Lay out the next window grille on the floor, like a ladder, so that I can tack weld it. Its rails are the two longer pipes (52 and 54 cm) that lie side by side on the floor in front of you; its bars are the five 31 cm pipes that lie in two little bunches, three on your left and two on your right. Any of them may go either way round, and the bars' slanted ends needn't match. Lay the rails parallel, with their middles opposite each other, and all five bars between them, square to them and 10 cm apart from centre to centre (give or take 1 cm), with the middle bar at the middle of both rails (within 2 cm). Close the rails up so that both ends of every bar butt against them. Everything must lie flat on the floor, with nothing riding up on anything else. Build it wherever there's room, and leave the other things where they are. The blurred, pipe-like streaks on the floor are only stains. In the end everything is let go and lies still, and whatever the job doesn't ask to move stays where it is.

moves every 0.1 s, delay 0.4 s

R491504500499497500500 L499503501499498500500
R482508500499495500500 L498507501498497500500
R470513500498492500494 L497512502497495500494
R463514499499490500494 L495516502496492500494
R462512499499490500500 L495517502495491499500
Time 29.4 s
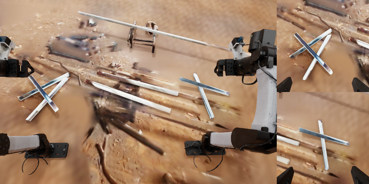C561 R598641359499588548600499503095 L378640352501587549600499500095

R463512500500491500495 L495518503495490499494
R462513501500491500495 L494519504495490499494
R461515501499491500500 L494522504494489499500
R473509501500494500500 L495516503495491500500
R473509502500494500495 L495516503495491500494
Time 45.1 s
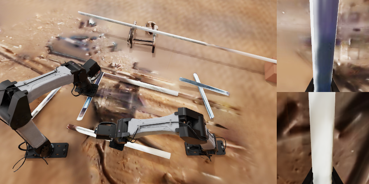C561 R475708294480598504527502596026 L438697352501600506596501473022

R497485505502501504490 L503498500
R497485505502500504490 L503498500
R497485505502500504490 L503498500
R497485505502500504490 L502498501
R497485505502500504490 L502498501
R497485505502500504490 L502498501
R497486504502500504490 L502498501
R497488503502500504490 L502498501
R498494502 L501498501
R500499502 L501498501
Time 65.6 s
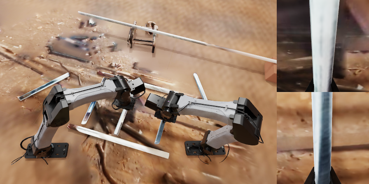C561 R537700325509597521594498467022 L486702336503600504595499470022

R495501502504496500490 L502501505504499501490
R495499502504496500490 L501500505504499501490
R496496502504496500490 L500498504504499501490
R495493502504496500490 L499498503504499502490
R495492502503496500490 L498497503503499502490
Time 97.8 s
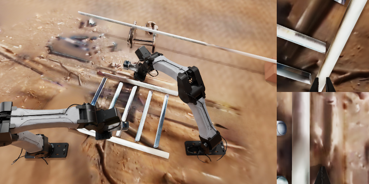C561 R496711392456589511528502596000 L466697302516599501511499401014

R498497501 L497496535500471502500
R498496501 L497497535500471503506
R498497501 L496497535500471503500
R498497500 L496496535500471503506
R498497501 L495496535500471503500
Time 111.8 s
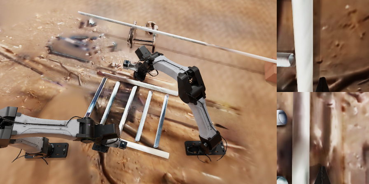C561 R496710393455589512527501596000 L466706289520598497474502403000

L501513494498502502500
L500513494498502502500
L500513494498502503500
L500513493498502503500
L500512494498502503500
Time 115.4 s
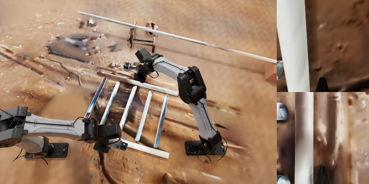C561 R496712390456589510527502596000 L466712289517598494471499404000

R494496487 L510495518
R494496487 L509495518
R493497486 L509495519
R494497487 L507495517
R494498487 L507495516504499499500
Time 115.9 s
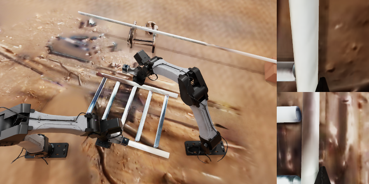C561 R495711386455589512528501596000 L468712294518598493471499404000

R494499487497499500500 L508495517505498498500
R495499487497498500500 L508495517505498498500
R496499492497498500500 L507495512505498498500
R497498497497498500500 L505494507505497498500
R499496506497498500500 L503492499505497498500
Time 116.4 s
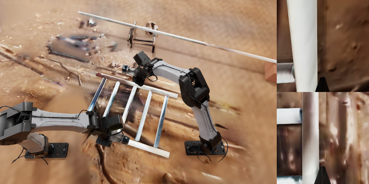C561 R494710385456588515529499596000 L468712294517598489469494405000

R501494515497498500500 L500490490505497498500
R503488519497498500514 L498479486505497498514
R509488519496499498509 L496466485503497497509
R519483509496499499515 L489456494502496496515
R524478499496499501507 L483450502501495495507
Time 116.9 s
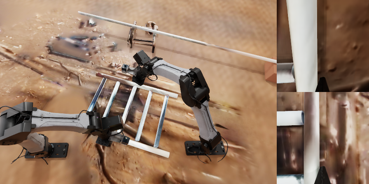C561 R493707386455588514528499596000 L468712294517598490469496405000

R529475489496498503516 L477450508500496493516
R531463487499498506512 L472452510499496492511
R528458491502498509514 L470459511498497493514
R524461493503498509508 L468467507498499495508
R516472496502498508508 L473478503497500497508
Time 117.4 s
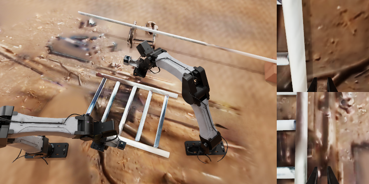C561 R499699391453587513529501596022 L464699289523597493469500405023

R510482497501498506500 L477484501497501498500
R504491498500498504500 L485490500
R502495499500498503500 L491494499
R500496500 L495496499
R501496501 L496496500
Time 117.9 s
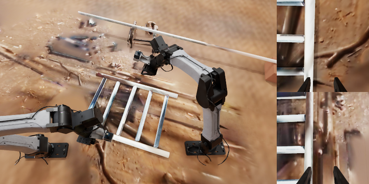C561 R508686388446583515529501596038 L456687293531595492472501404039

R501495502 L496496501
R501495502 L497496501
R501496502 L497496501
R501495502 L497496501
R501495502 L497496501
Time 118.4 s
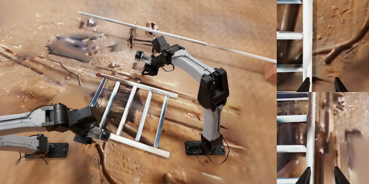C561 R509685387445582514528503596039 L453686293531595490471500404040

R501496502 L497496501
R501496502 L497496501
R501496502 L497496501
R501496502 L498497501
R501496502
R501496501
R500496501
R499497500
R499498500
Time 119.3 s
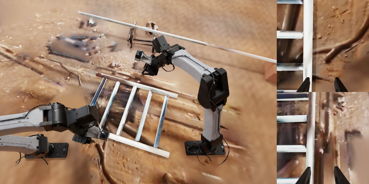C561 R509685387444582514528503596039 L453685293532594490471500404040

hold
hold
hold
hold
hold
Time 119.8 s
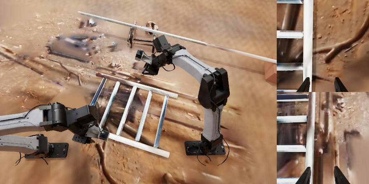C561 R509684388443581514527502596039 L453685293532594490471499404040

hold
hold
hold
hold
hold
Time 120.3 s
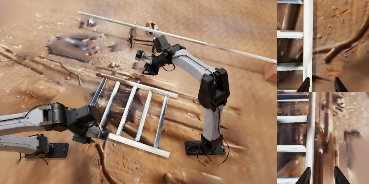C561 R509684388443581514527502596039 L453685293532594490471499404040

hold
hold
hold
hold
hold
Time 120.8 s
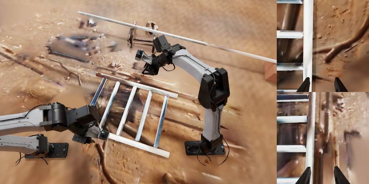C561 R509684388443581514527502596039 L453685293532594490471499404040

done
